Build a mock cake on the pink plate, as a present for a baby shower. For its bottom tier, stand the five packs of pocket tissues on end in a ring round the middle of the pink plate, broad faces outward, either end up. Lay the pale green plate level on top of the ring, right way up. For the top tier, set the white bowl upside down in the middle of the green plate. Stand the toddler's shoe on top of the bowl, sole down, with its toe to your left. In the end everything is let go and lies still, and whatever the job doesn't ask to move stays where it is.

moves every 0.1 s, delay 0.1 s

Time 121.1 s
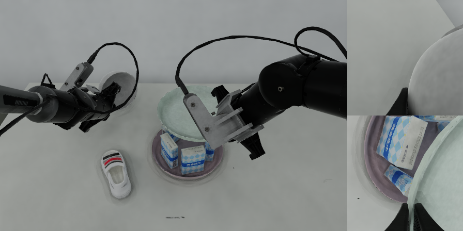C545 R523600335477591536453458578007 L456620377507568573563440549006

R495502493499498499494 L490479509513504516495
R495502493 L491477509514506519495
R497502494 L492477510514505518495
R498502494499499499494 L492477510513504515495
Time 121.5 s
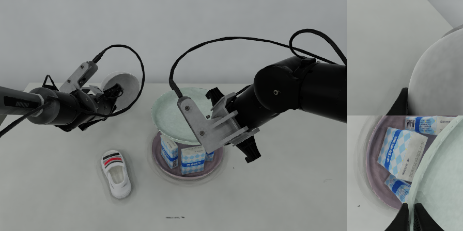C545 R521600333476591535452458577007 L456619377505565575572445543006

R498502495 L491478510513503513495
R500503496 L490480510512501511495
R501503496 L490480510511500509495
R502503497 L491480510511500508495
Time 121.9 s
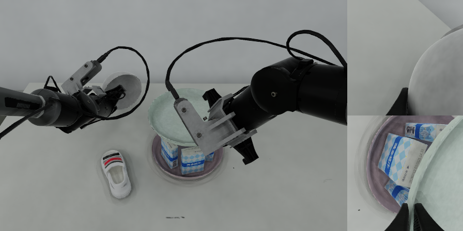C545 R520600333476591535451458576007 L456619377504564576576448540006

R502503498 L490481510510500508495
R503503498 L490481510510499507495
R503503498 L491482510510499506495
R502503498 L492486508508499505495
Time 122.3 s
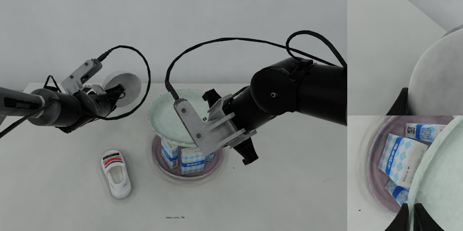C545 R520600332476591535451458577007 L455617378503561579578449537006

R502502499 L494490506505499503495
L496494503503498501495
L497497502
L498498501
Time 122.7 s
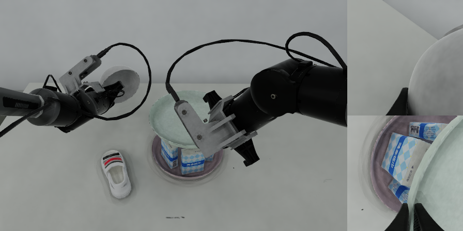C545 R520600332477591534451459577007 L454614380501558582579450535006

hold
hold
hold
hold
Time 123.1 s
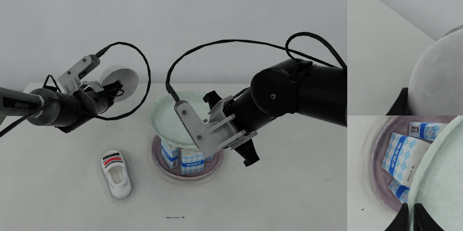C545 R520600332477591534451459577007 L453614380500557582579450535006

R500502500
R500504501501499500494
R500511501502499500494
R499517503504500501494
